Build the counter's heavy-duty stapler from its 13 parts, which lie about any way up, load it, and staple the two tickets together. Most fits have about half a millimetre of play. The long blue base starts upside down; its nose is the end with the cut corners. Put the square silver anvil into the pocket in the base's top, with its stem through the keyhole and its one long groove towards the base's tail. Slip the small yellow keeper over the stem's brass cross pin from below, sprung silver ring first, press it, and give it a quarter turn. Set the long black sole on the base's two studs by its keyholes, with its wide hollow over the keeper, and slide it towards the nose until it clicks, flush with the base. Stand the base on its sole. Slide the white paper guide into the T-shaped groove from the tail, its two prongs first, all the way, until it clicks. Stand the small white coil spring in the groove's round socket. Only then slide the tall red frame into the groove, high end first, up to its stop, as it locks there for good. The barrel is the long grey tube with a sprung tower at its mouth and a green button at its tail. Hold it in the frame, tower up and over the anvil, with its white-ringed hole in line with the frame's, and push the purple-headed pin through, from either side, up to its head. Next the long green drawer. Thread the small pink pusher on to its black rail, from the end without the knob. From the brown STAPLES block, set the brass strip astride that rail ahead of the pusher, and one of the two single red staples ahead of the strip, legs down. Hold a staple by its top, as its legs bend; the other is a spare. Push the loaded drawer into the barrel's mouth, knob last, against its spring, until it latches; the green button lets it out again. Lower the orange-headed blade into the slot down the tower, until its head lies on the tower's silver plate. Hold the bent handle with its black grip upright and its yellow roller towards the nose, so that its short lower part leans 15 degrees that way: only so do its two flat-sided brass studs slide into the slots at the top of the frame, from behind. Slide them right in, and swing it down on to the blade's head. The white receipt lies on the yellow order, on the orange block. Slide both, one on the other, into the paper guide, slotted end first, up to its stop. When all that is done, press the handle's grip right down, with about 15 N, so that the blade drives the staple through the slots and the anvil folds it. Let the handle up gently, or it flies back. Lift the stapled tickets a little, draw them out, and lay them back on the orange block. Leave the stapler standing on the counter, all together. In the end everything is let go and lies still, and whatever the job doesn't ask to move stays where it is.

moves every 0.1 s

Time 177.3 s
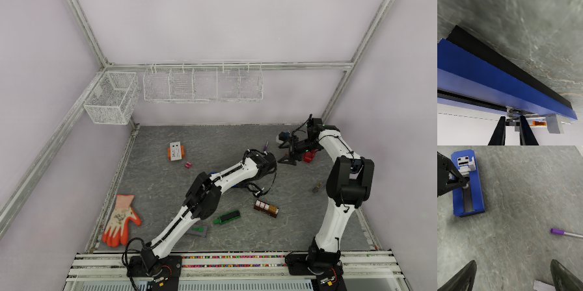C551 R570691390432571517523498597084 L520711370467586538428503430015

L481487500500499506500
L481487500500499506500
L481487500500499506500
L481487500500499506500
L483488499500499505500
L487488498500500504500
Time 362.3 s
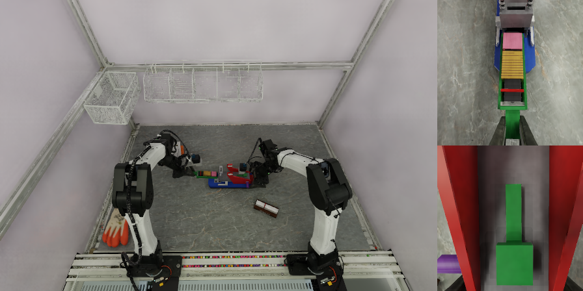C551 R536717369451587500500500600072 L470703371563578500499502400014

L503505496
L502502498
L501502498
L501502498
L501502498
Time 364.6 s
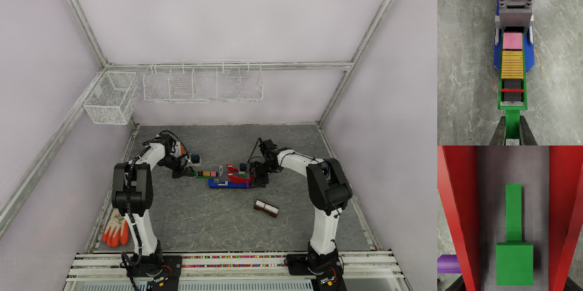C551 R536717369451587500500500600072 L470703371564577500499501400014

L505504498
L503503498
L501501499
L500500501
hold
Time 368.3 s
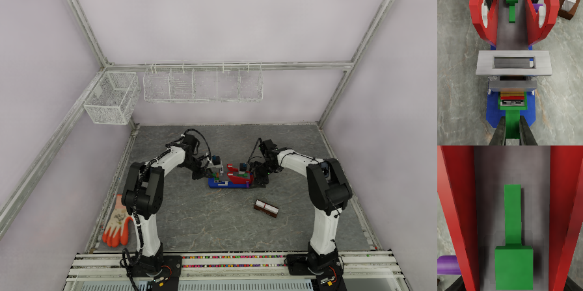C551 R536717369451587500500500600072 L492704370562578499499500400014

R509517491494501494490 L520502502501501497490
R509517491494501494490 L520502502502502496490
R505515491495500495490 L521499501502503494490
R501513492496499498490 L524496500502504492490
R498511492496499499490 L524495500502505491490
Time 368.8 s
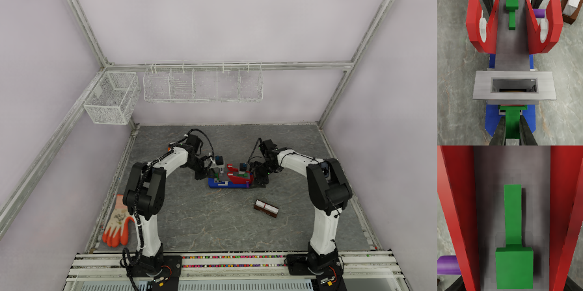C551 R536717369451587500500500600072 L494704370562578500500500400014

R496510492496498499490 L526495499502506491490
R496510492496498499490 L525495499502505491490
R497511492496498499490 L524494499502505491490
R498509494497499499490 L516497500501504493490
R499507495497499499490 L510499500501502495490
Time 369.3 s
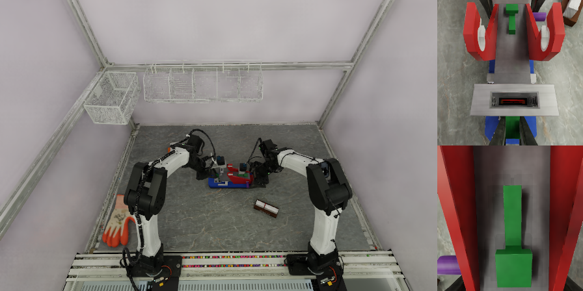C551 R536717369451587500500500600072 L496704370563578500499500400014

R499507496 L507500501500502497490
R500506497498500499490 L504502501500501498490
R500505497 L502503501
R500505497 L501503502500500499490
R501502499 L499504502
R502500501499500500490 L496505503500499500490
R502499502500501500490 L495505503
R502499502 L495505503
R501499502 L496505503
R501499502 L497505502
R501499502 L497505502
R502499502 L498505502
R502499502 L498505502
R501499501 L499504501
L499504501
L499503501
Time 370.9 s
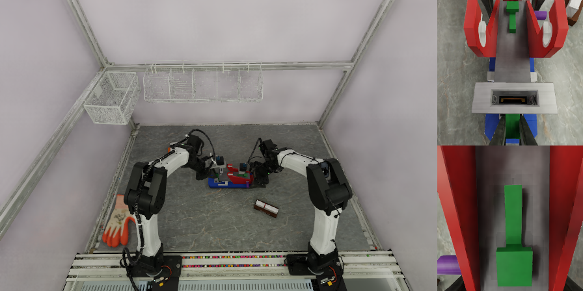C551 R536717369451587500500500600072 L495705370563578500500500400014

L499503501
L500502501
L500502501
L500502501
L500502500
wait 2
L499502501
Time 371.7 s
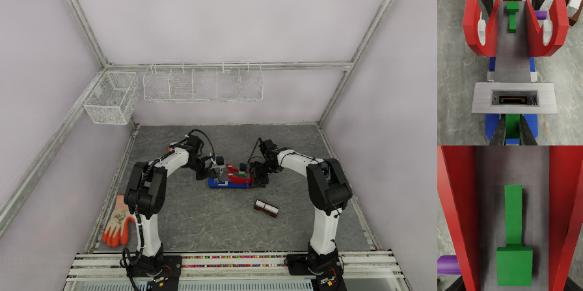C551 R536717369451587500500501600072 L495705370563577500499500400014

L499501501
L499501501
L499501501
R504505497498500497490 L507497499500501499490
R508512494496500495490 L515493497501503495490
R509514492495500494490 L519491497501505494490
R509517491495500494490 L524488496501506493490
R499513491496498497490 L526487496502506492490
R490509491498497501490 L526484495502506492490
R491509492498497501490 L524484495502506493490
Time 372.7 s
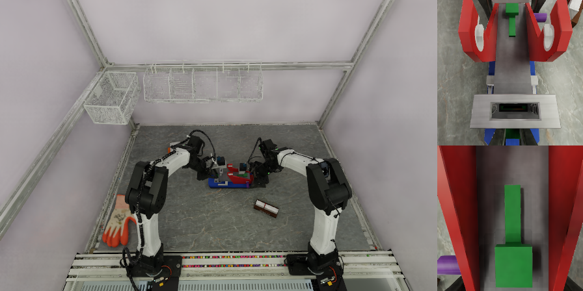C551 R536717369451587499500501600072 L497706370564577499499500400014

R492509492497497501490 L524484495502506493490
R492509492497497501490 L524484495502506493490
R494508493498498501490 L517487496501505495490
R496507494 L512490497501504498490
R497506495498499500490 L508492498501503499490
R497505496 L505493498500502501490
R498505496 L502494499500501502490
R499504497 L501495499
R499503498499500500490 L498496500500500503490
R500501500 L495497500499499504490
R501500501500500500490 L493498501499498505490
R501499501 L493498501499498505490
L493498501499498505490
L494498501499499505490
L494498501499499505490
L494498501499499505490
L494498501500499504490
L495499500500499504490
L496500500500499503490
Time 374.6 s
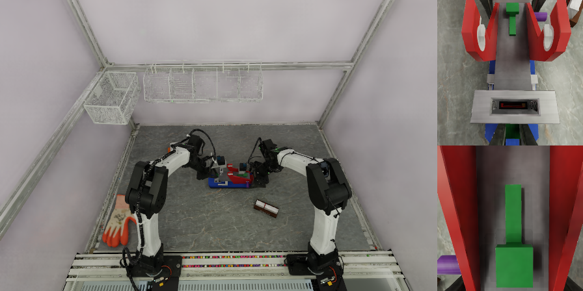C551 R536717369451587499500501600072 L496705371563578499499499400014

L496501500500499503490
L496501500
L497501500
L497502500
L497501500
L497501500
L498501500
L498501500
L498501500
L498501500
L498501500
L498501499
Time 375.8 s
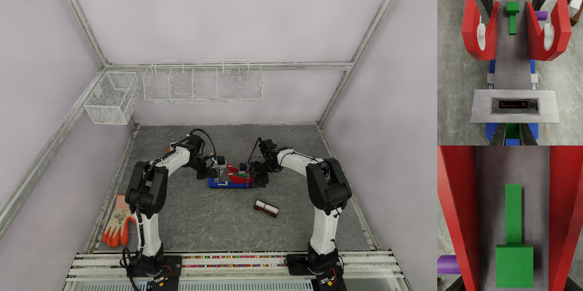C551 R536717369451587499500501600072 L496705371562578499499499400014

hold
hold
hold
hold
hold
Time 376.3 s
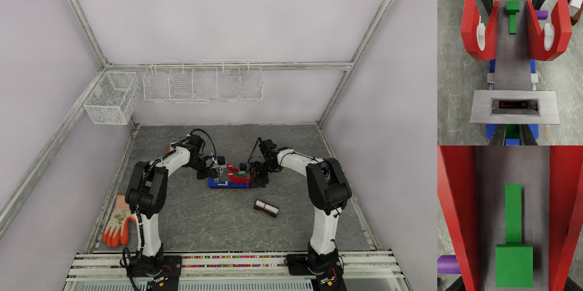C551 R536717369451587499500501600072 L496705371562579499499500400014

L499500499499500500519
L499501499499500500519
L501500499499500499516
L506495499499501495500
L508494499499501494500
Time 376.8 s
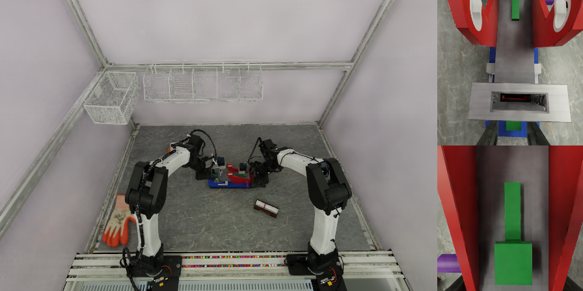C551 R536717369451587499500501600072 L494707371556583500501500400030

L508494499500502493500
R500500500501500500518 L508494499500502494500
R500500500500500500518 L507495499500501494500
R500500500500500500517 L505496500500501496500
L504497501501501497500
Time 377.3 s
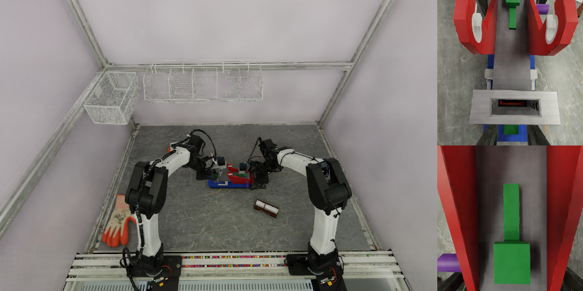C551 R536717369451587499500501600089 L495706370560580499500499400030

L502498502
L501499502
R506493498500499500500 L494493500
R513485496499498500500 L488486498500501500500
R519476496498499500500 L484479497
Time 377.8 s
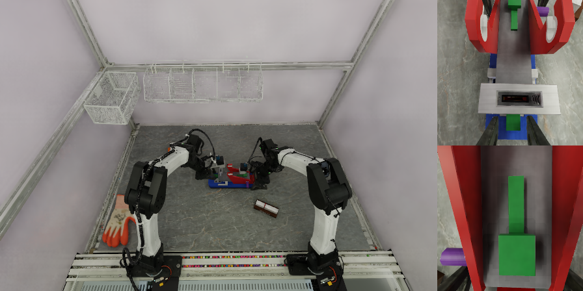C551 R538717369452588497500503600089 L494705370561579499500498400030

R522466498 L485472496499501501500
R522462500500504500500 L494469499501502500500
R520463500499508500500 L501470500503502500500
R519470503498514499500 L503480498
R520476507497520498500 L502487497
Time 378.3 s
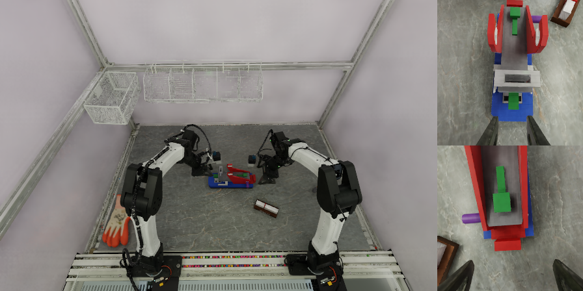C551 R546706371452588500506503600089 L491698371561579500501499400030

R521481510496525497500 L502490498
R523482513495528496500 L502491499
R524482515496529496500 L502491499
R524482517496529496500 L502491500
R525483517496530496460 L502492500
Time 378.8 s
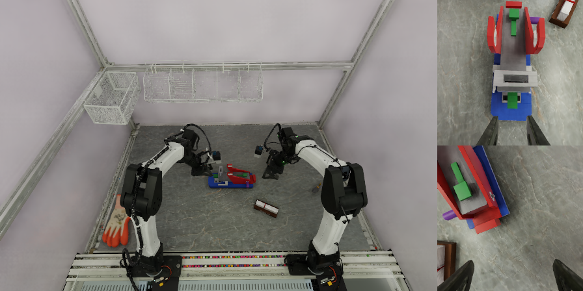C551 R554702375457590508536509593089 L491697371561579499501499400031

R526484518496530496460 L501494500
R526486519496530496475 L500497499
R527488519496530496500
R527491520496530496500
R527496519495530497500
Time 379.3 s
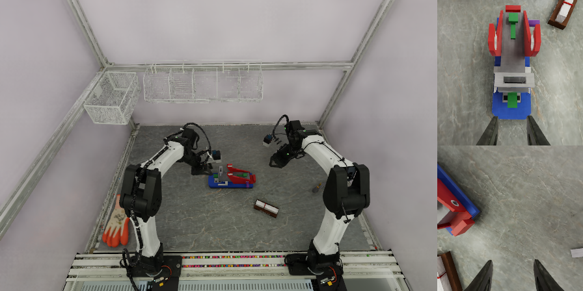C551 R563697383466592518566510575046 L491695371561579500500500400031

R527501520494530497500
R527505520493530496500
R527507520493530496500
R527506520493530496500
R528507520493530496500
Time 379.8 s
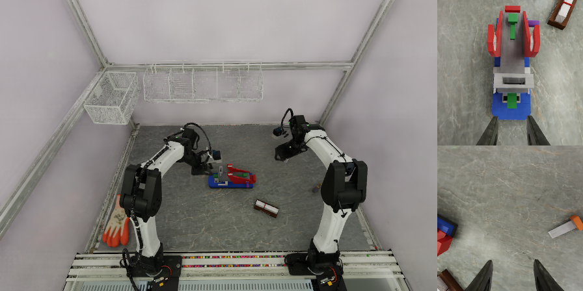C551 R573697391478595522589511544046 L491695370561579500500500400031

R528507520494531496500
R527510518494531496500
R526511517494530496500
R525512517494530496500
R525512517494530496500
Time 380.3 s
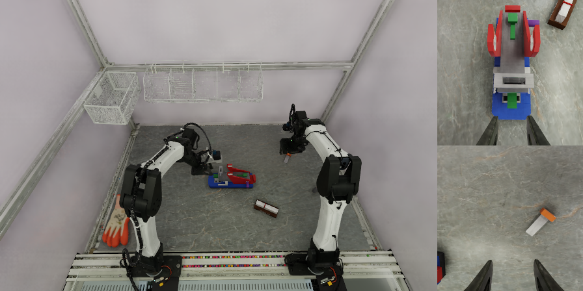C551 R581699399489597521599509511046 L491695371561579500500500400031

R525514516494531495500
R524514515494531495500
R523516514494531495500
R523517512494531495500
R521518512495530496500
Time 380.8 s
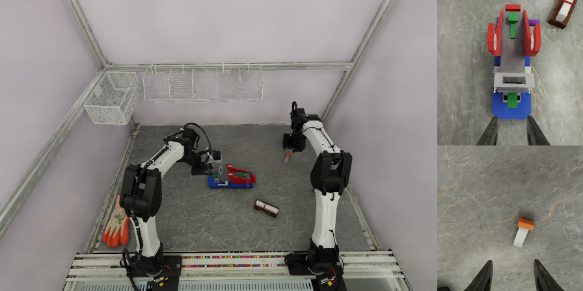C551 R587703406498599517598505480046 L491695371561579500500500400031

R519518511496528496500
R515515508497523497500
R512515506498517497500
R509514504498512498500
R508514505499508498500
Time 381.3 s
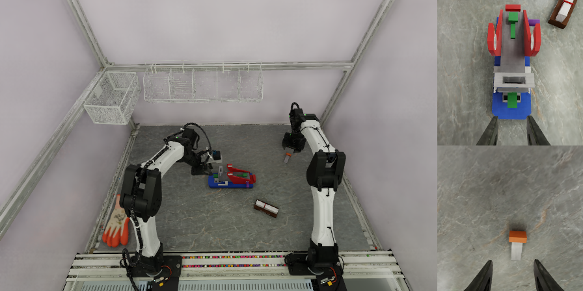C551 R591709410503599513590503456046 L491695371561579500500500400031

R507513505500506498500
R507513503500504497500
R507513503500503497500
R507516502499502497500
R506517501499502497500
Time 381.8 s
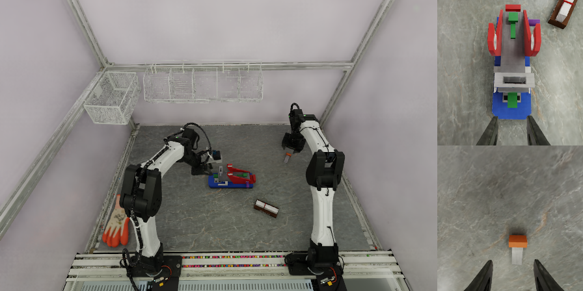C551 R592710410504599513589503454046 L491695371561579500500500400031

R506516500498502498500
R506515500498502498500
R506512501499502498500
R506510501499502498500
R505509501500502498500
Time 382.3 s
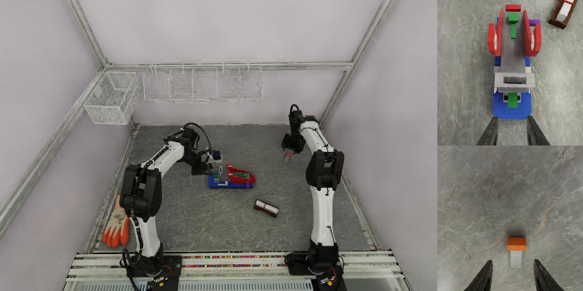C551 R592712410504599512589502454046 L491695371561579500500500400031

R505509501
R504507500
R502504501
R501501500
hold
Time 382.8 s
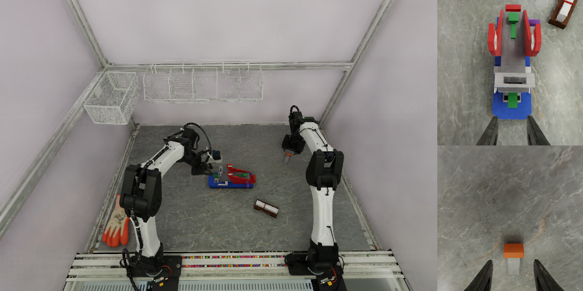C551 R593714410506599512588501452046 L491695371561579500500500400031

hold
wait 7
R500503502
R500507504
R500510505501500500500
R501512505
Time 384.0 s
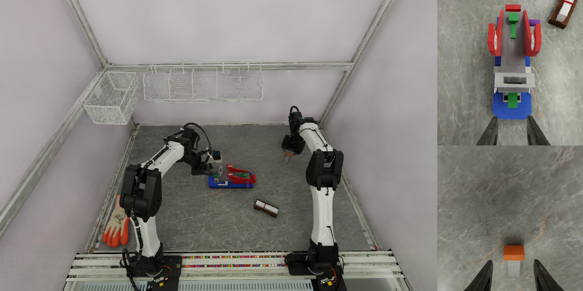C551 R593715411506599513588501452046 L491695371561579500500500400031

R501514503
R501515501
R501515500
R501512500499500500500
R501506502
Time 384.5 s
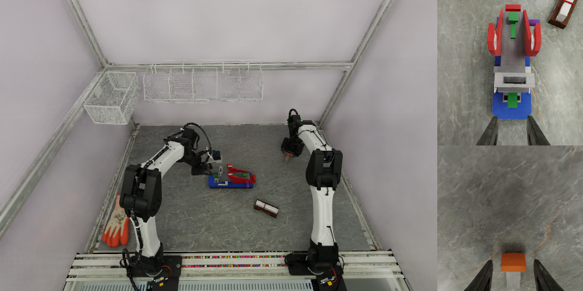C551 R593719410506599512588500452046 L491695371561579500500500400031

R501504503
R501504502
R501504502
R501504502
R501503502
R501501502
R501498503
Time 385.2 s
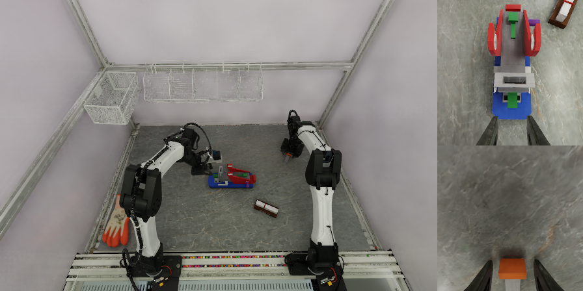C551 R594721410506599511588500452046 L491696371561579500500500400031

R500496503
R500497502
hold
hold
hold
R500499500500499500460
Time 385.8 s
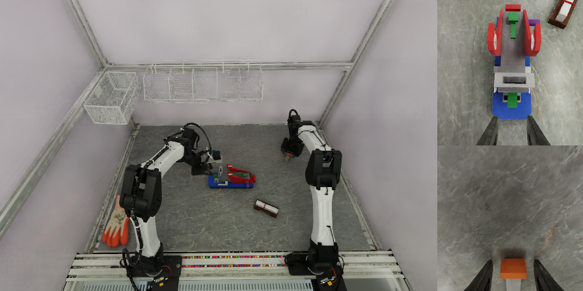C551 R594720411506599512588500452036 L491696371561579500500500400031

R500499500500500500460
R500499500500500500474
R500499500500500500475
R499499500500500500475
R499499500500500500475
R500491497
R500482495498501500490
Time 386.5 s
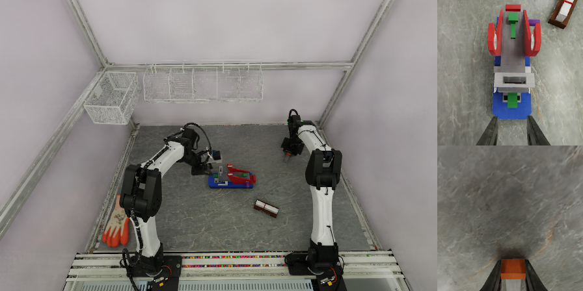C551 R594720411506599512588500452025 L491696371561579500500500400031

R494466492499502500490
R488452490501503500490
R478452473500504501490
R469448459500504500490
R464448455502504500490
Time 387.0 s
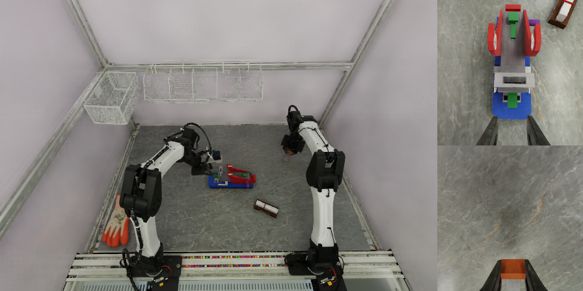C551 R588707404506599510587500450025 L491696371561579500500500400031

R466454459503504500490
R471467463503505500490
R483483474501505500490
R483489473501505500490
R480488471502505500490
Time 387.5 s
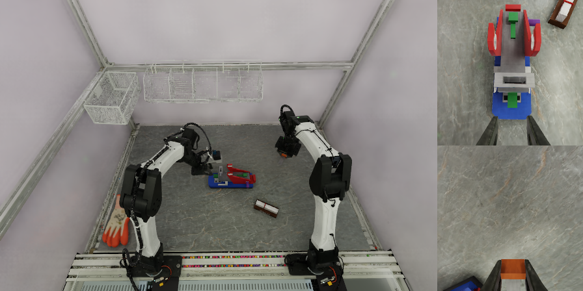C551 R579698394506599511585500448026 L491696371561579500500500400031

R475484463502505500490
R479481474504504500490
R479482475504504501490
R480487472503505500490
R477491463501505500490
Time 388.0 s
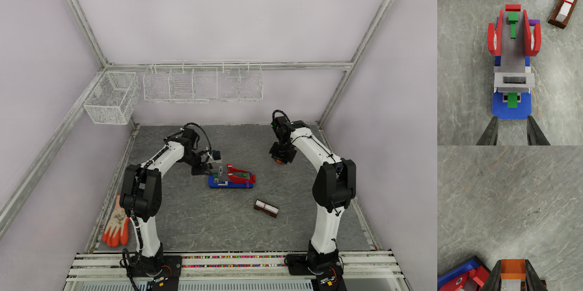C551 R569695381507599510584500446026 L491696371561579500500500400031

R480491471502504500490
R479491471503504501490
R480493470503505500490
R477495463502506500490
R481494472502505500490
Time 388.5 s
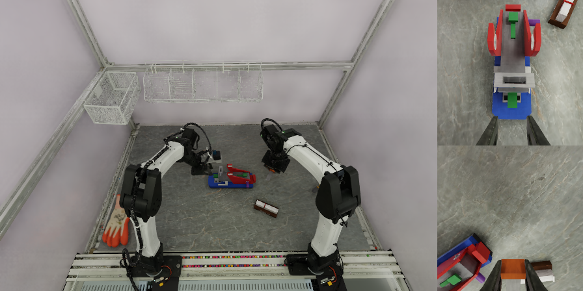C551 R558694369507599509583499445026 L491696371561579500500500400031

R481496472503505501490
R482498470503506501490
R479501463502506500490
R482498472502504500490
R481500473503505501490
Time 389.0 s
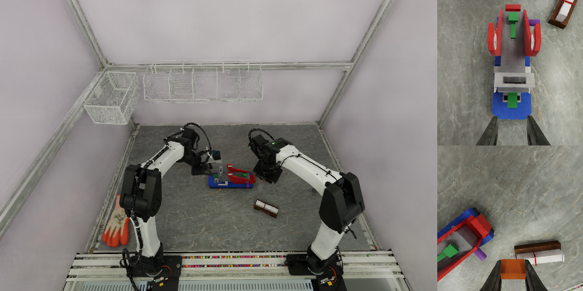C551 R549695358506599510582500443026 L491696371561579500500500400031

R482503472503506501490
R480506465502506500490
R483502472502505501490
R483505474502506501490
R484508473502507501490
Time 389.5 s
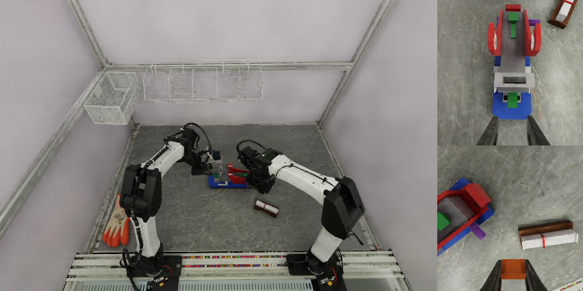C551 R541697349506599510581501442026 L491696371561579500500500400031

R481512467502506501490
R484509472502505501490
R486511475502506501490
R486515476502506501490
R486520473501506501490
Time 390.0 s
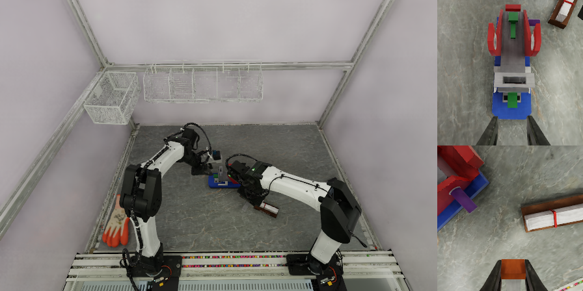C551 R532704338506599511579502439026 L491696371561579500500500400031

R486525474501505500490
R490526481501505500490
R494526487501505499490
R499526491500503499490
R501523494
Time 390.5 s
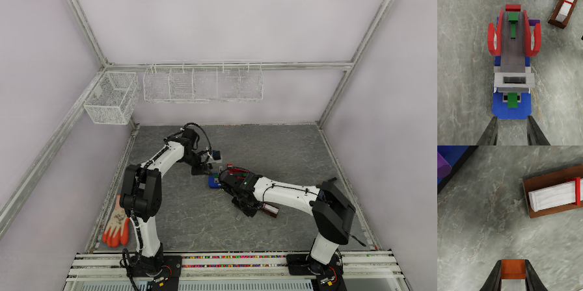C551 R527712332505599511577504437026 L491696371561579500500500400031

R503520495
R504517495
R505516494500500497490
R506514494499500497490
R507514493499500496490
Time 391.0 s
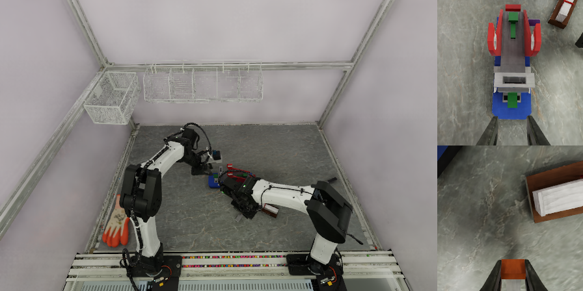C551 R526716332504599512577504436026 L491696371561579500500500400031

R509515493499500496490
R510515492499500496490
R510512492499500496490
R508509493499500496490
R507507494499500497490
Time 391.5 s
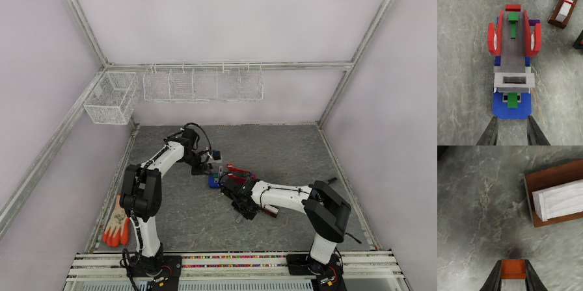C551 R527718332505599511577504436026 L491696371561579500500500400031

R507507494499500496490
R508506494499500497490
R508506494499500496490
R507505495499500497490
R505503497
R504502498
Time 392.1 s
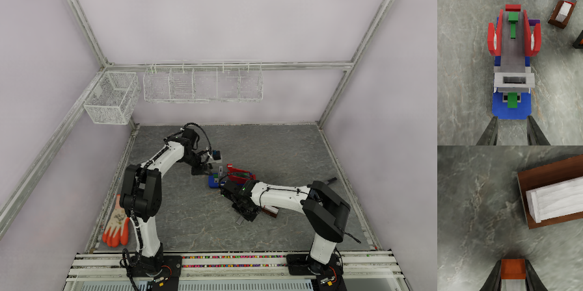C551 R528719330506599511577502437026 L491696371561579500500500400031

R503501499
R502500499
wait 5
R500500500500500500519
R500500500500500500519
R500500500500500500517
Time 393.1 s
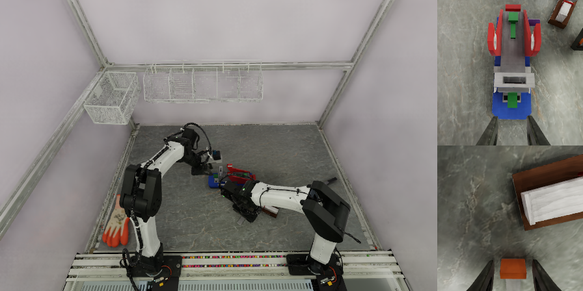C551 R529720330508599510577501437043 L491696371561579500500500400031

hold
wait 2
R501489498
R502479495499501498500
R510467500500502497500
R515456507503503498500
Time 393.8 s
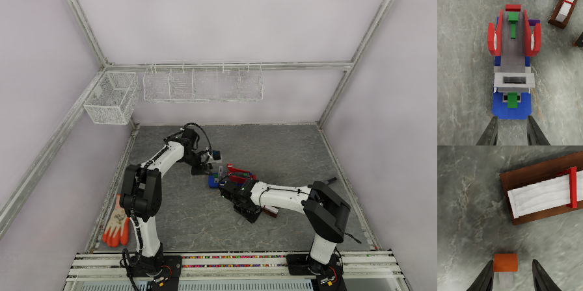C551 R530718328512599508577496436043 L491696371561579500500500400031

R517458511505503499500
R525459512505503498500 L500499494
R530463514504503497500 L501498488500499500500
R534462515504503496500 L501497482
R524469512504502497500 L502492488
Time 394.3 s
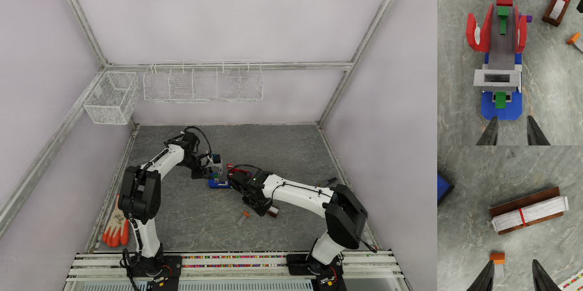C551 R539706332516598511573496432043 L491698367560580498500497400031

R525470512504501497500 L501490484503498499500
R529471513504502497500 L499492478502498500500
R536469515505502497500 L498494468
R527473514505502498500 L499493479
R527474515505501498500 L502490486498496504500
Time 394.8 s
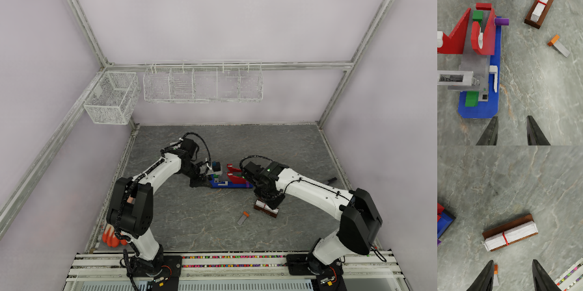C551 R552697336522597513568495427043 L491695356561579498500497400031

R530477517505501498500 L504489489494493507500
R535476519506502498500 L505489484489492509500
R540475522508503498489 L507485485489490510515
R540478522508502497489 L508482487489489511515
R541481522507501497494 L508483487489488511509
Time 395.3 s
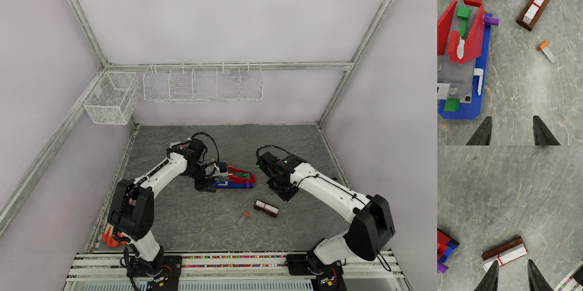C551 R566691342526595516562496422033 L495693349553584492508485401044

R542485522506501496500 L510486487489488512500
R543488521506501496500 L510490487489487513500
R542490522507501496500 L511492487489487514500
R529492517506499497500 L506497492491489511500
R528494518506499497500 L507501494491489512500
